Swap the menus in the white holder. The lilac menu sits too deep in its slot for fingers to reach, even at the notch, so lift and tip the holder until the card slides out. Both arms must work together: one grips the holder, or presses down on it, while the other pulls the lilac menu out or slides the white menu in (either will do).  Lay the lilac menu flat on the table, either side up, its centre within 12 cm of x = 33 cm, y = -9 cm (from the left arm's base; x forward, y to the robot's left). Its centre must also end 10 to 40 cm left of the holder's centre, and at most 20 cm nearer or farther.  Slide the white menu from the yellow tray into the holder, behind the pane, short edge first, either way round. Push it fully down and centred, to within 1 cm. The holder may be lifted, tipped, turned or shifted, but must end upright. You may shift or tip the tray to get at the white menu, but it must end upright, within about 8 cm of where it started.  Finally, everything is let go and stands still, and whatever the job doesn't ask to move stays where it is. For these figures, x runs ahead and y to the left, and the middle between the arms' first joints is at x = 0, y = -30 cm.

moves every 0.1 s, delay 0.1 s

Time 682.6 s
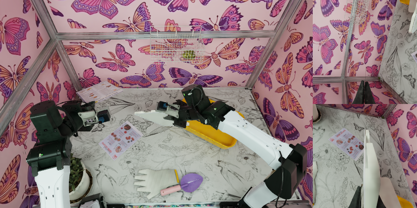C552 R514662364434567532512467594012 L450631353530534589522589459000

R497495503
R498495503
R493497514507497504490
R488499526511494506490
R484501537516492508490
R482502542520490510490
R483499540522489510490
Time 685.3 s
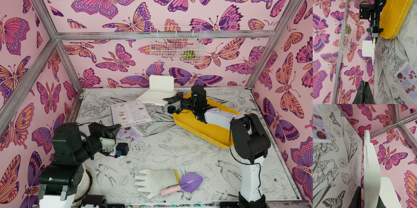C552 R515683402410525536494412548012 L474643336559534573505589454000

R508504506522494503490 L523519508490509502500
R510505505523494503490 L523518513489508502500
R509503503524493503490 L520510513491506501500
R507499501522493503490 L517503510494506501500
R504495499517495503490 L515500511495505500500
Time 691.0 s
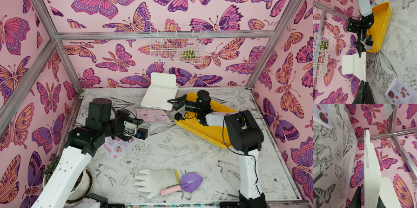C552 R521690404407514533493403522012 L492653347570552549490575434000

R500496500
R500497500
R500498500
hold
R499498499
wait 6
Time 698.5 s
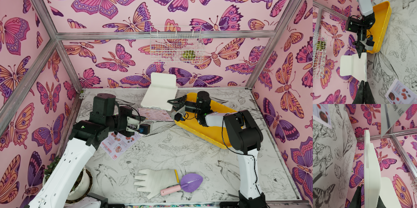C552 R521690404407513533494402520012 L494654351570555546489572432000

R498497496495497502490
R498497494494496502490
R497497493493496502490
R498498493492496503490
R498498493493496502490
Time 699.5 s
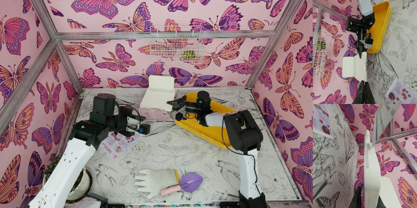C552 R520690401404512526497405530012 L494654351570555546488572432000

R498498493495496501490
R498498493492496502490
R498499494490497502490
R498498494489497503490
R498498494488497503490
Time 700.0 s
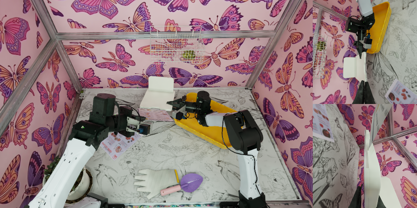C552 R520690401404511525498407536012 L494653351570555546488572432000

R498499494488497503490
R499498495489498503490
R499499496489498502490
R499498496489498502490
R499498496488498502490
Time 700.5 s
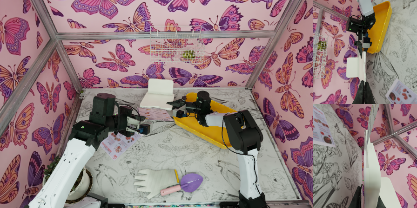C552 R520690401403511523501412547012 L494653351570554547489573433000

R499498496488498503490 L500502500
R499498496488498503490 L501502500
R499498497490499502490 L503503500
R499498497493499502490 L505504500499500500500
R499498498495499501490 L507505501500500499500
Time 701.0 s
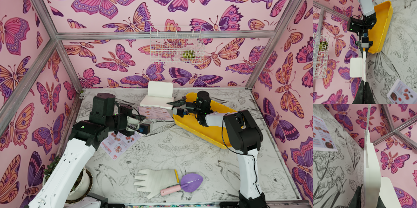C552 R520690401403511521503418557012 L494653352570553547489574434000

R499498498496499501490 L508506501
R499498498496499501490 L509506501500499499500
R499497497497499501490 L509505501
R499497497497499501490 L509504501500499498500
R499497497497499501490 L509503502
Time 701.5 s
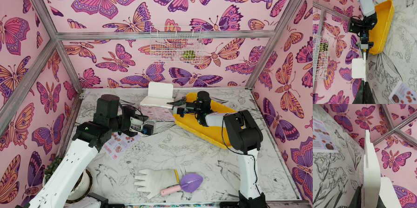C552 R520690401403511521504421561012 L497654352570552549489575435000

R499497497 L507502501
R499497498 L504501501
R499497498 L503501501
R499498498 L502501501
R499498498 L502501501
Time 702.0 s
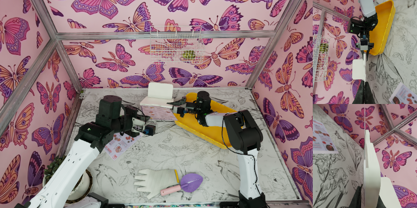C552 R520690401403511521505422562012 L498655353570552549490576435000

R499498498 L502501501
R499498498 L502501501
R499498498 L502501501
R499498498 L502501500
R499498498
R499498498
R499498499
R499498499
R499498499
R499498499
R499498499
R499498499
hold
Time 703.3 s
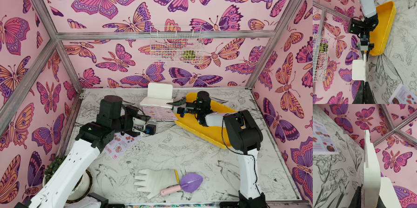C552 R519690400403511520504422563012 L499655353570552549491575435000

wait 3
L499494492
L498488484
L496484479
L494481476
R502499503507501497490 L493485482
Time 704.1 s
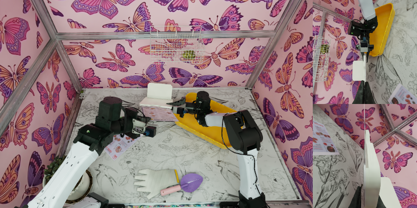C552 R519690400403511520504422563012 L499653349571551549490576435000

R503499506514503495490 L492491487
R504499509520504494490 L492495495
R504498511524505493490 L492495499501500500500
R504497511526505492490 L491495501
R504497512527505492490 L491497502502502500500
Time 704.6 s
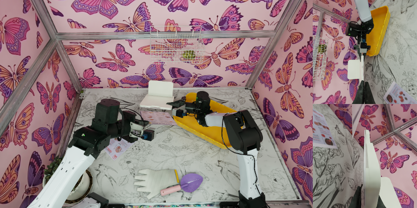C552 R519691401404513524501414550012 L497653346570554547490573433000

R504496512527505492490 L492498501502503500500
R505496512527505492490 L494500501502504500500
R504495510521504494490 L496501502501503500500
R503495507515503496490 L498502503501503500500
R502495505510502498490 L500502505500503501500
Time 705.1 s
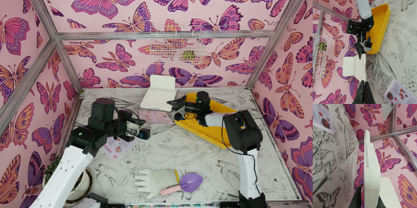C552 R520691403406514531495404527012 L494653347570554547489573433000

R502495504507501499490 L501502507
R502494503505501499490 L501500508500501501500
R502494503505501500490 L501496509
R502495503504501500490 L500493509501501500500
R501494503504501500490 L500491511
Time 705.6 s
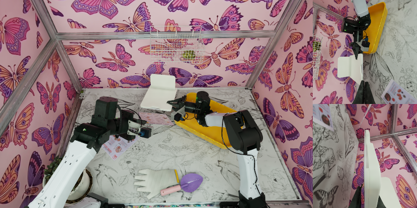C552 R520692404406514532494403524012 L495657349570557544487570430000

R502494503504501500490 L500489509
R502494503504501500490 L500488505503501499500
R502494503504501500490 L500487502504501499500
R501494503504501500490 L500487502504501499500
R502494503504501500490 L499487502504501499500
R502494503504501500490 L499487502504501499500
R501495502504501500490 L500487502504501499500
R501495502504501500490 L500487502504501499500
R501495502504500500490 L499487502504501499500
R501494502504500500490 L499487502504501499500
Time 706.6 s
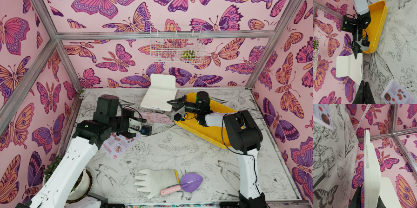C552 R520692404406514532493403524012 L495658351569558543487569429000

R501494502504500500490 L500488502504501499500
R501494502503500500490 L500488502504501499500
R501494502503500500490 L499487502504501499500
R501494502503500500490 L499487502504501499500
R501495502503500500490 L500487502504501499500
R501494502503500500490 L500487502504501499500
R501494502503500500490 L500487502504501499500
R501494502503500500490 L499487502504501499500
R501494502503500500490 L499487502504501499500
R501494502503500500490 L499490502503501499500
R501495502 L499493501
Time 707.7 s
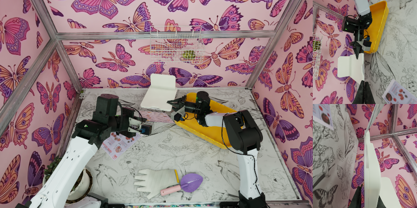C552 R520692404406514532493403523012 L495656351569557544487570430000

R501495502 L499493501
R500495501 L499493501
R500495501 L499493501
R500495501 L500493501
R500495501 L499493501
R500495501 L500494501
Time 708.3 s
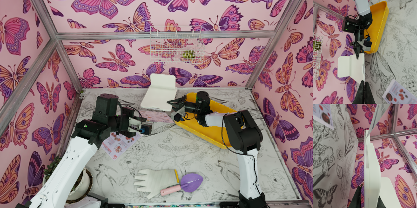C552 R520692404406514532493403522012 L495656351569557544487570430000

R500495501 L500495501
R500495501 L500495501
R500496501 L500495501
R500497500 L500496501
L500496501
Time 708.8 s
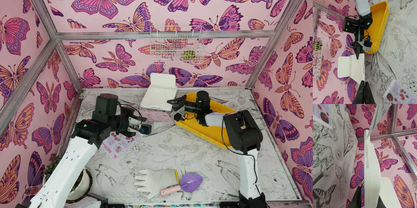C552 R520691404406514533493402521012 L495656351570557544487570430000

L500496501
L500496501
L500496501
L500496501
L499497501
L499498501
hold
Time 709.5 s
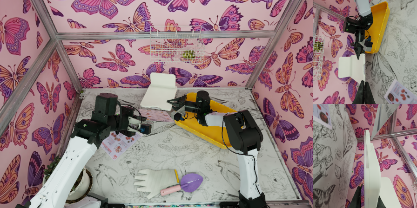C552 R520690404406513533493402521012 L495655351570556545487571431000

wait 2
R500500497500498501490
R498500494499497501490
R498499492499495501490
R497500491499494501490
R498500491499495501490
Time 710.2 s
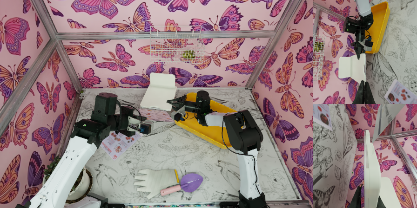C552 R520690403406513531493402520012 L495655351570556544487571431000

R498500492498495501490
R498500493498496501490
R499501494498496501490
R499501495498497501490
R499501496
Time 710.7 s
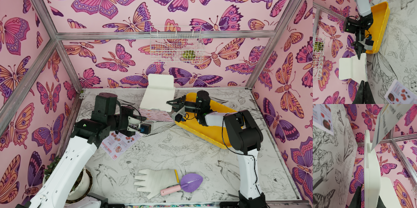C552 R519690402404512527493402520012 L495655351570556544487571431000

R499501497
R499501497
R499501497
R499501497
R500501498
R500501498
R500501498
R499501498
R499501498
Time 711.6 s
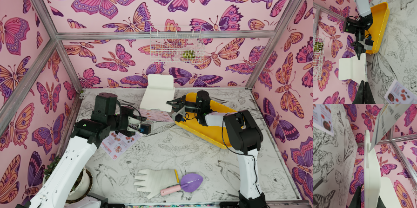C552 R519690401404512526493402521012 L495655351570556544487571431000

R499501498
R499501498
R499501497
R499501497
R500501497
R500501496499498500490
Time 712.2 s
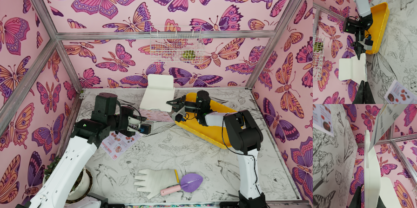C552 R519689401404512526494403521012 L495655351570556544487571431000

R500502496
R499501495499497500490
R499501495497497501490
R499501495496497501490
R499501495495498501490
R499502495495498501490
R499502495494498501490
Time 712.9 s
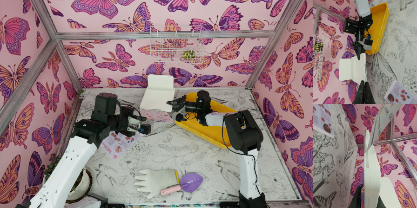C552 R519689401404512524494403524012 L495655351570556544487571431000

R499502496494498501490
R499502496493499502490
R499502496491499502490
R499502496490499502490
R498502496490498502490
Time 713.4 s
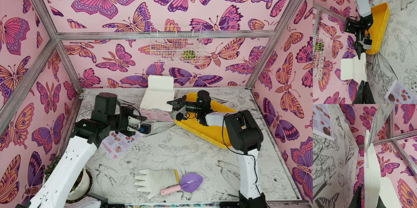C552 R520689401404512524496405530012 L495654351571555544487571431000

R498502495489498502490 L500502499
R497502495489498503490 L499502499
R497502495489498503490 L500503499
R497502495489498503490 L500504499
R496502494489498502490 L501505499499500500500
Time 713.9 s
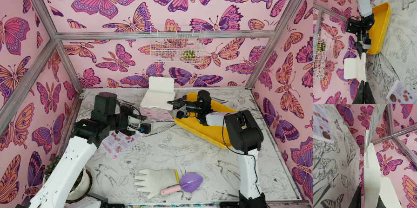C552 R520689402404512524499408540012 L495653352571554545487573432000

R496502494490498502490 L502506499
R496502494490498502490 L504506499500500500500
R496502494490498502490 L505507500
R496502494490498502490 L505508501500499499500
R496502494490498502490 L506508501
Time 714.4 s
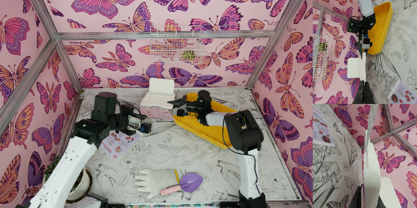C552 R521689402404511524502413549012 L495653352571553547488574433000

R495502493490498502490 L507508501501499499500
R494502493490498502490 L508508500
R494502493490498502490 L508508500
R494502493490498502490 L508506499501501498500
R495502494492498502490 L507505498
